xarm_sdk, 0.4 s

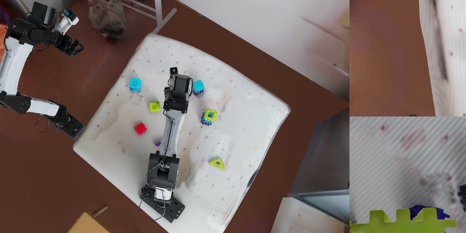R 405 -78 175, 45 43 -78, 70 -72 1, 49. L 274 352 315, 48 0 -87, 0 -100 0, 94. Camera 30 -353 1234, 25 18 -95, 60 -80 0
right.set_servo_cartesian([404.7, -77.5, 175.0, 179.4, -38.7, 44.6])
right.set_gripper_position(443)
left.set_servo_cartesian([274.1, 351.8, 315.3, 179.8, -29.0, -0.2])
left.set_gripper_position(848)

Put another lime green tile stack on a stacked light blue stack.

right.set_servo_cartesian([443.1, -116.9, 191.9, 180.2, -39.2, 53.8])
right.set_gripper_position(288)
left.set_servo_cartesian([274.1, 351.7, 315.4, 179.8, -29.0, -0.2])
left.set_gripper_position(850)
